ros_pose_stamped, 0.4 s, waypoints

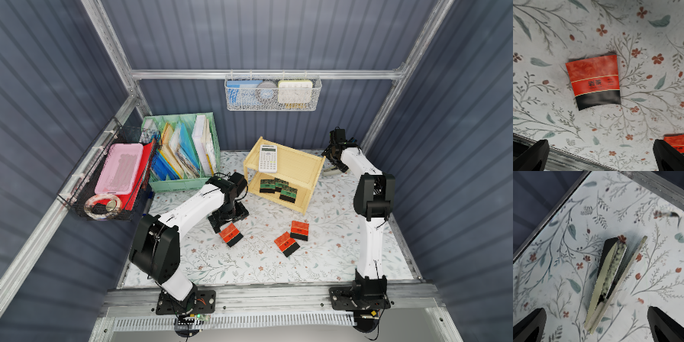R 574 -354 108, 49 -34 -80, -73 -66 -17, 88. L 243 155 121, -1 0 -100, 50 -86 0, 87. Camera -122 59 881, 64 -1 -77, -2 -100 0
right_pose: {position: {x: 0.5743, y: -0.3537, z: 0.1081}, orientation: {x: 0.856, y: -0.410, z: 0.310, w: 0.048}}
right_gripper: {position: 0.0878}
left_pose: {position: {x: 0.2432, y: 0.1549, z: 0.1207}, orientation: {x: -0.965, y: -0.261, z: 0.004, w: 0.001}}
left_gripper: {position: 0.0874}

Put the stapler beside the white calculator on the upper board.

right_pose: {position: {x: 0.5708, y: -0.3563, z: 0.0770}, orientation: {x: 0.860, y: -0.413, z: 0.291, w: 0.067}}
right_gripper: {position: 0.0884}
left_pose: {position: {x: 0.2430, y: 0.1547, z: 0.1209}, orientation: {x: -0.965, y: -0.261, z: 0.004, w: 0.001}}
left_gripper: {position: 0.0884}
